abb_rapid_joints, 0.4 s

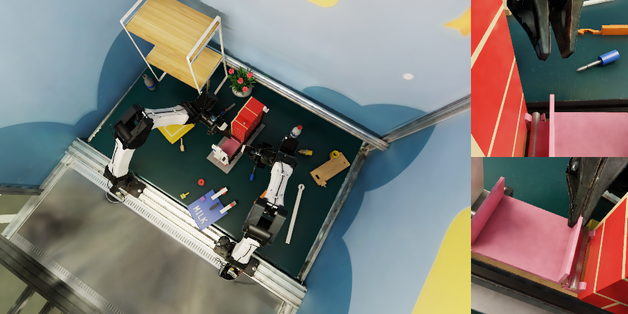R joints 8 123 89 -46 -58 -97, 409 -110 88, -2 84 -55, 95 19 26, 15. L joints -18 132 86 -1 68 49, 422 0 68, -8 -96 -27, -99 9 -5, 3. Camera 183 -180 1007, 18 11 -98, 53 -84 1
T_ROB_R: MoveAbsJ [7.8,123.1,89.4,-46.4,-57.5,-96.6], vmax, fine, tool0;
T_ROB_R: g_MoveTo 15.4;
T_ROB_L: MoveAbsJ [-17.7,132.5,85.9,-1.4,68.4,49.5], vmax, fine, tool0;
T_ROB_L: g_MoveTo 2.6;

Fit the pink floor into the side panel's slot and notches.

T_ROB_R: g_MoveTo 16.2;
T_ROB_L: MoveAbsJ [-17.8,132.7,85.9,-1.3,68.2,49.4], vmax, fine, tool0;
T_ROB_L: g_MoveTo 15.7;
